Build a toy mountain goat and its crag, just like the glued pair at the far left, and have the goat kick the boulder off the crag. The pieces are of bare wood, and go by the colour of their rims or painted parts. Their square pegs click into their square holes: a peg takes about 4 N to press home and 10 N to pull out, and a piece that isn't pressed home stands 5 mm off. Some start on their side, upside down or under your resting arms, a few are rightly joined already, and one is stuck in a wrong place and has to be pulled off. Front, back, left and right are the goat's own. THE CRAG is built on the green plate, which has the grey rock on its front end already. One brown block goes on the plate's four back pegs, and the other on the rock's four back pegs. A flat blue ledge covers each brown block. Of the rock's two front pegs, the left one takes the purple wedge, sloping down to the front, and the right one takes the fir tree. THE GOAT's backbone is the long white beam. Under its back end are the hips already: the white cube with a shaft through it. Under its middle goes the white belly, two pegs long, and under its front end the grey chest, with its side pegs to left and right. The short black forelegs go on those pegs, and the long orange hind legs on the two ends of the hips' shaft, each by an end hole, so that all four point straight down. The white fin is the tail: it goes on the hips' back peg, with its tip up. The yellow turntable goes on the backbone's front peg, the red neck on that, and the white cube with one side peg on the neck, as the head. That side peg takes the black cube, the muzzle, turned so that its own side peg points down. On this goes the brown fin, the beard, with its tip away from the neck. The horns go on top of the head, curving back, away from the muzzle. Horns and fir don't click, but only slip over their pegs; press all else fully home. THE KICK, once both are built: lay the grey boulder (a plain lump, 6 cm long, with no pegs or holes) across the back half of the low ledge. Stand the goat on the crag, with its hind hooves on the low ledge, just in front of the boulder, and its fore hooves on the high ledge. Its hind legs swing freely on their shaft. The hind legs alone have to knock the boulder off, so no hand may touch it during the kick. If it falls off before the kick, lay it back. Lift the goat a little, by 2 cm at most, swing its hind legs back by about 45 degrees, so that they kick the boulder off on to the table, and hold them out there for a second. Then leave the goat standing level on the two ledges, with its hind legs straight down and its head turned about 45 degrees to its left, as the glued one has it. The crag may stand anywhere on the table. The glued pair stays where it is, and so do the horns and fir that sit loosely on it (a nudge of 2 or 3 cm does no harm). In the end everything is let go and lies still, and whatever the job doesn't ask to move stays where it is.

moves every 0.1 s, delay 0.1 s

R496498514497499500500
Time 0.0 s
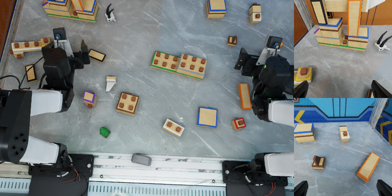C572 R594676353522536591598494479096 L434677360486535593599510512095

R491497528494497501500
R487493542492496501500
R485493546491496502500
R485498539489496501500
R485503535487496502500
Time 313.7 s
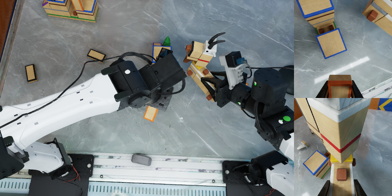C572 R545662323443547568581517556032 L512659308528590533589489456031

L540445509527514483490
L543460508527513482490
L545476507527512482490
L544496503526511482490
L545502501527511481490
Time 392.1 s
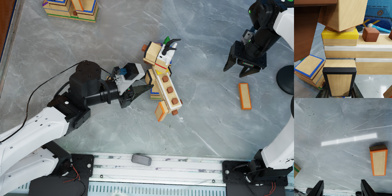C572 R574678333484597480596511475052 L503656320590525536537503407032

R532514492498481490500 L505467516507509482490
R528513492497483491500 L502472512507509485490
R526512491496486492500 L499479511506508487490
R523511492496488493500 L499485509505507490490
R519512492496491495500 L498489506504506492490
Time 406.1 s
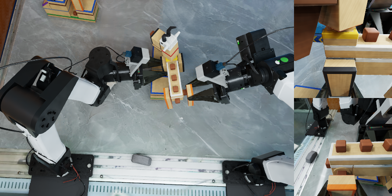C572 R529652307411544491491503600032 L515661328599501511511501401032

hold
hold
hold
R492499497500499502490 L501497505500497500490
R485498494499498503490 L503495510500494499490
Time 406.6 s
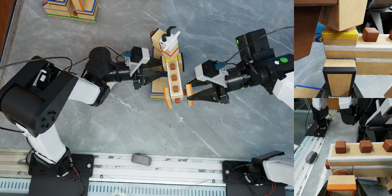C572 R528652307411544491492503600032 L515661328599501512512501401032

R484496492499496505490 L504492514500492498490
R485493491499495506490 L505489519501489498490
R488493491499494506490 L505489519501489498490
R489493491499494506490 L505489518501489498490
R493495493499495504490 L503493511500493498490
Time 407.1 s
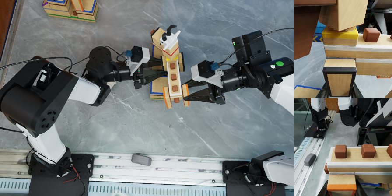C572 R526652307411544492493503600032 L515661329599501512512501401032

R496497495499497502490 L502495507500496499490
R498498497500498501490 L501497503500498500490
R498498497 L501497503
R501498498 L500497502500499500490
R504498499499499501490 L500497500
R506498499 L499498499501501499490
R508497500499500500490 L499498498
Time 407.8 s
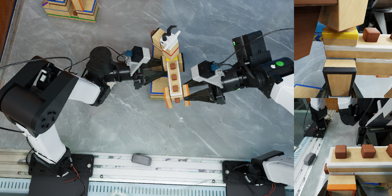C572 R527652307411545492492502600032 L515661329599502512512500401032

R507497500 L499498498
R504497500 L499498498
R501497500 L499497498
R501497500 L499497499
R501497500 L499497499
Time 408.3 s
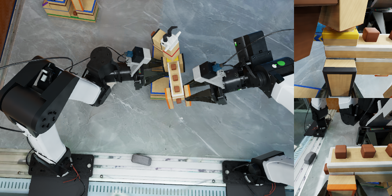C572 R527653307411544492492502600032 L516661328599502512512500401032

R501497500 L499497499
R501497500 L499497499
R501497500 L499498499
R501497501 L499499499
R501498501 L499499499
L499501499
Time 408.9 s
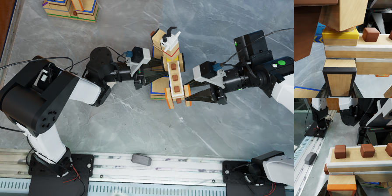C572 R527652307411544492492502600032 L516660328599500512512501401032

L499502498
L499502499
L499502499
hold
hold
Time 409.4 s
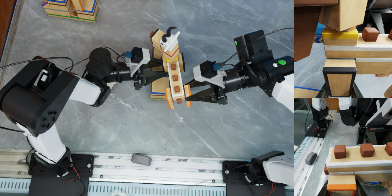C572 R528652306411544492492503600032 L515660328599500512512501401032

R500500501500500500514
R500500501500500500511
R500500501500500500510
hold
hold
hold
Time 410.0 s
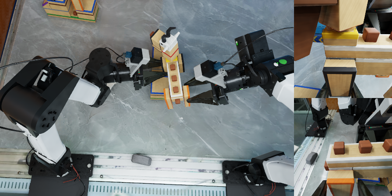C572 R528652306411545492493505600043 L515661328599501512512501401032

R503498501 L501499500
R507496501 L501499500
R510495502
R512494500
R512494498
R512493497 L501498501
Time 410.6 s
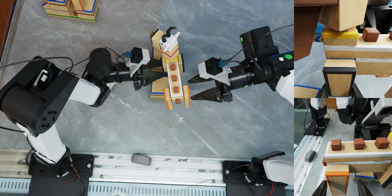C572 R532650309411546493493501600043 L515661328599501512512500401032

R517490496 L501498501
R523486496497499501500 L501497500
R521474495495499499500 L501497501
R516465492492499496500 L500497501
R509467488491498496500 L500497501
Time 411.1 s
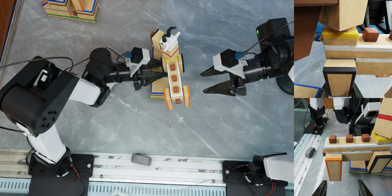C572 R539642312412547495494500600043 L515661328599501512512499401032

R504487487487500490500 L495494507501498500490
R501509488482502483500 L490492514501495500490
R499520491481504480510 L480488524500491501490
R499522495483505479510 L473485531500489501490
R501521498485506480505 L470485534499487502490
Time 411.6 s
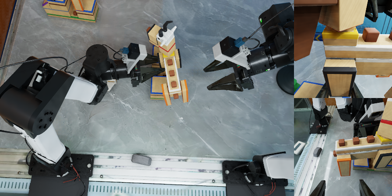C572 R538639311418557489496513599052 L510659334598502518518500402032

R501520500487508481500 L468486532497487502490
R501520501488508481500 L468489529496487503490
R501519501489509481500 L466489529495487503490
R501515503493507485500 L475493522496490502490
R501514504494508485500 L474493520496490502490
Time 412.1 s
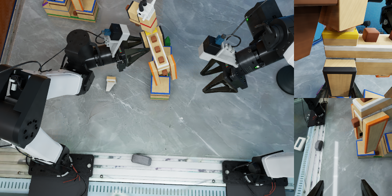C572 R538645311430570486507526596052 L498652346594504534534499406032

R500514505495508485500 L471492519496489502490
R499515506495509484500 L464488522496487502490
R500513505496508487500 L471487518498489502490
R500513507496509486500 L470487516498489502490
R500513508497510486500 L468489514496489502490
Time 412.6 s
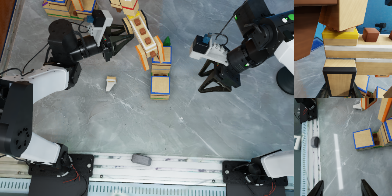C572 R537648313440579487519530594052 L487649353588508546547496412032

R498514510498511484500 L462487515496488502490
R500512507498509487500 L469488513497490501490
R500511509499511487500 L469488510497490501490
R499511510500512487500 L467489507497489501490
R498512511500513485500 L460486508496488502490
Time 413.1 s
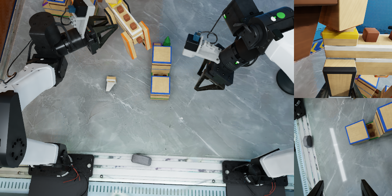C572 R536652315451586490533530590052 L474645357581512557558492419032

R498509510501510488500 L468486508498490502490
R499509512502512488500 L468485505498490501490
R498509512503513488500 L467488501497489501490
R496509513503514487500 L461486499496488501490
R497508511503512490500 L468487500497490501490
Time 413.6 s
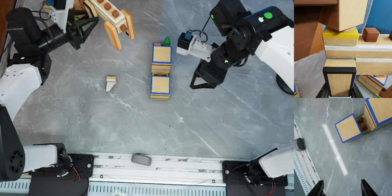C572 R534654318462592495547524585052 L459640360571515569570490430032

R498507513504513490500 L468486499497490501490
R498506514505514490500 L467487496496489501490
R495507515505515489500 L460486493495486501490
R496506513505512491500 L468487495497489501490
R495505515507516490500 L470486494495487501490
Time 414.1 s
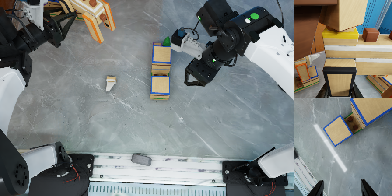C572 R532656321472596502560516578052 L445635359558519579581489443032

R494504518509519489500 L468488492493485501490
R493503517509517491500 L471490493493486501490
R491503519510519492500 L468489491492483501490
R491502520512522491500 L469491490490481501490
R483501523515525492500 L466492485488478501490
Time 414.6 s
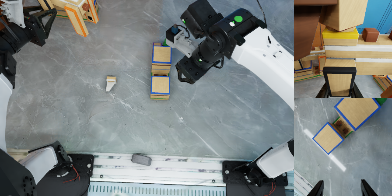C572 R529657325484598513574504567052 L434630356543527586590486460032

R477500524517527493500 L463491481487476501490
R470503523517527495500 L465492477487476500490
R466505523517527496500 L468495475487477500490
R470505520515523497500 L475499479488481499490
R469506517515522499500 L478500478489483499490
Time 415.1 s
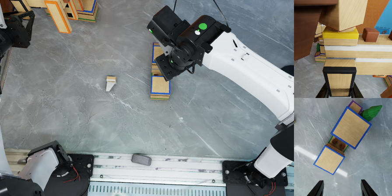C572 R515660329496596529588490547052 L422626348517540590598485488032

R467506514516521500500 L478499477490483500490
R463506513517521500500 L478497474490483500490
R459508509517519502500 L479494471491483501490
R460509506518519503500 L481493469492483501490
R463509505518519504500 L482495467491483501490
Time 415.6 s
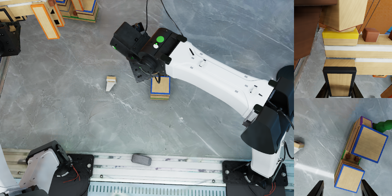C572 R499665330502591541595485528052 L415626339499551586599486510032

R462508503519519505500 L483496465491482501490
R462508501519519507500 L484496464490482501490
R463508498520518507500 L484497463490482502490
R464509495520517508500 L486498460490482502490
R465510494520516509500 L487499458490482502490
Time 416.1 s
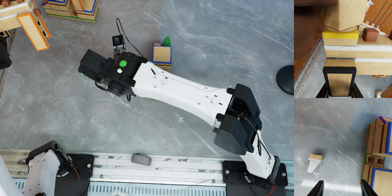C572 R482670326505584554599488510052 L410624325481561577595492530032

R466511492520516510500 L488499457490482502490
R478506498516513508500 L491499470493487501490
R484510501515511507500 L492501471493488501490
R489513503513509506500 L493503473494489501490
R490516504513508505500 L494503472494488501490
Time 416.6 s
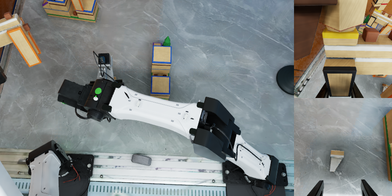C572 R471676321503577564600497499052 L407625312468568566589498545032

R492521502511507503500 L495500475495489502490
R496519502510506501500 L495498482497492501490
R499516503508504500500 L494502489498494501490
R502513507508504500500 L494504494499495501490
R504512509507503499500 L495506497499497501490
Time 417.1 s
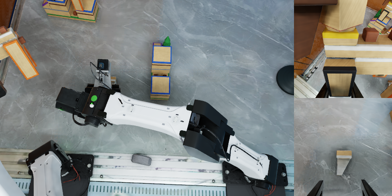C572 R469682321503575567600501495052 L407625304461569561585501553032

R504512509507503498500 L495510499499497500490
R505512509507503498500 L495513499498497500490
R505513510507503497500 L494513500498497500490
R507514510507503497500 L494511500499497501490
R507511510507503497500 L494507502
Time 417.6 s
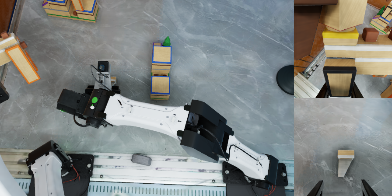C572 R468685321502574567600502494052 L407628302461570559584502554032

R508509510506503497500 L494504503
R507505510506503497500 L493501504
R507505509506503497500 L493501505
R508505509506503497500 L494501505
R507505508506503497500 L494501505
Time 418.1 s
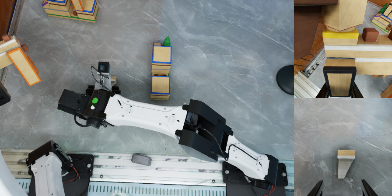C572 R468686322503574568600502494052 L407629302460571559584502554032

R507504508506502497500 L494500505
R505503506504502498500 L495498504
R504500504503501499500 L497498503
R501498502 L498500502
hold
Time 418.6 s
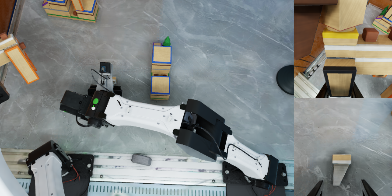C572 R470687324506570571600499492052 L406629303459569559583502555032

R499498499
R499498499
R499498499
R499499499
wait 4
R499504506
R499509512499501500500
R499511515
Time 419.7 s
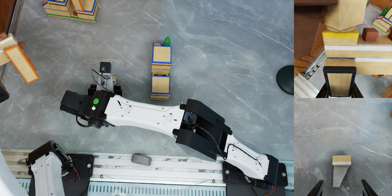C572 R470687325506570572600500492052 L405629303459569559583502555032

R499515516
R497514513
R495511509
R494507506
R494508506
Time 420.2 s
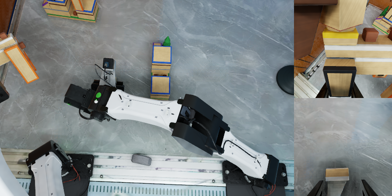C572 R471691330508569571599499490052 L405629303459569559583502556032

R495510506
R496512507
R497513507
R497511505
R496508503
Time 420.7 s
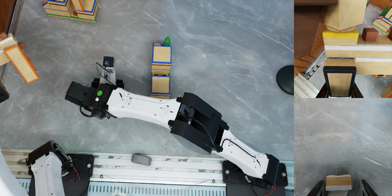C572 R471693332508569572599499490052 L405629303459569559583502556032

R496507501
R496507500
R497507500
R497507499
R497506500
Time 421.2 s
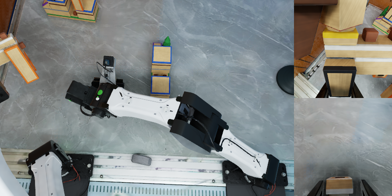C572 R471694332508570571600499491052 L405629303459569559583502556032

R497502500
R497499501
R498497500
R499498500
hold
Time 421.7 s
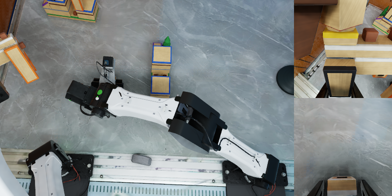C572 R470695332507571570600499491052 L405629303459569559583502556032

hold
R500499500501500501460
R500499500501500500460
R501499500500500500467
R502499500500500500469
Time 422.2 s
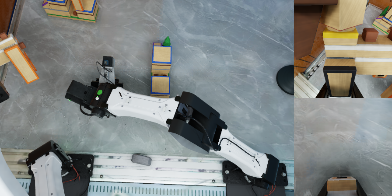C572 R470695333506570571600500491032 L405629303459570559583502556032

R502500499500500500469
R502500499500500500469
R502499499
R502499499
R502499499
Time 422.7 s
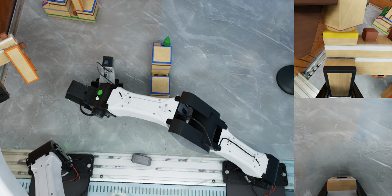C572 R470695333506570571600500491032 L405629303459570559583502556032

R502499499
hold
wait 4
R501491500
R500482501
R500473503498500504490
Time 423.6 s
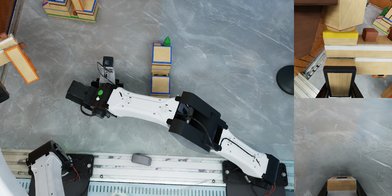C572 R470695332507570571600500491032 L405629303459570559583502556032

R498465505495500508490
R496464510492500515490
R495467513488500520490
R495474512486499523490
R492480510485497525490
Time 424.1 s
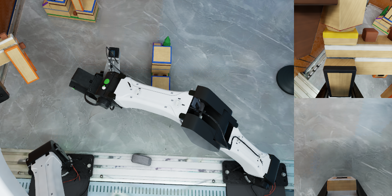C572 R474687335500579562599509489032 L405629303459570559583502556032

R488480507486495527490 L499499508502502500490
R484476506487494529490 L499499516503504500490
R481470505489494529490 L498499531507507500490
R479467505491493528490 L497498545510510500490
R479467504494493526490 L498495550513511500490
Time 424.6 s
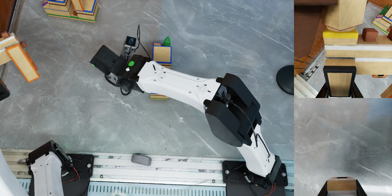C572 R477684338479586546594531486032 L405632308462570560585501552032

R482467503495493524490 L500491553516512501490
R484466502495492523490 L502488555518512501490
R485464503496492524490 L504487557519513501490
R487460503497492525490 L508485557520514501490
R488458503498491525490 L510485557521515500490
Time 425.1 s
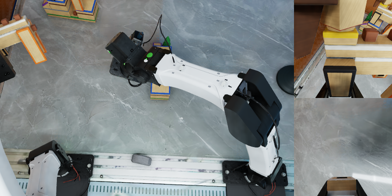C572 R478678337459584536586548486032 L406636326473565571592494539032

R488457502499491525490 L512486554520515500490
R489454501500490525490 L516486553521515500490
R491453500500489526490 L520485553522516500490
R491454500501490524490 L521484547521516500490
R494451498502489525490 L524483545521517499490
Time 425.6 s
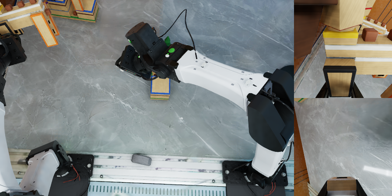C572 R482670337440575528575565487032 L411640342489554583597487522032

R497449495503487526490 L527483544522518499490
R496452495503488524490 L526482538520516500490
R499448494505487525490 L531484535520517499490
R501445491506485527490 L535484533522518499490
R501452491506487523490 L531483527520516499490
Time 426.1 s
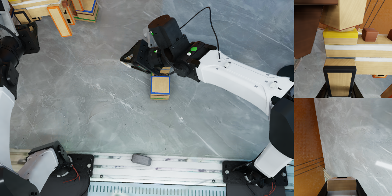C572 R486661334424561520561579490032 L420643354505541591598483502032

R505448489507486524490 L535485524519518499490
R507445485509484525490 L538483522521519499490
R507452485508485522490 L534481518519517500490
R510450483510484523490 L540485513519519499490
R512449480511483524490 L542485510520520499490
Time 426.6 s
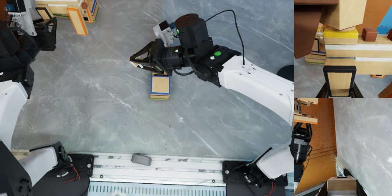C572 R493650330411544512544590497032 L432646361524530593596481482032

R510458482511485520490 L536484507518517499490
R502460489511487518490 L540487502518518499490
R494463496511487516490 L543485498519519499490
R493470498510490513490 L537484498517517499490
R491476501508492511490 L540487493517518499490
